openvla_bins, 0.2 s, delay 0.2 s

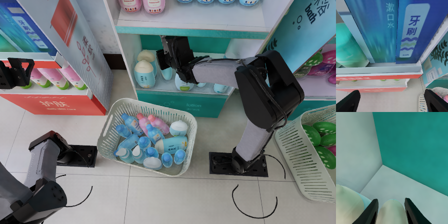R -19 -244 738, -38 -50 78, 90 -41 18, 40. L -411 -131 479, 3 -57 82, 100 5 -1, 92. Camera 905, 0 -39 -92

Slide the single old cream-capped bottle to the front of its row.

131 120 118 140 126 132 0 128 128 128 128 128 128 255
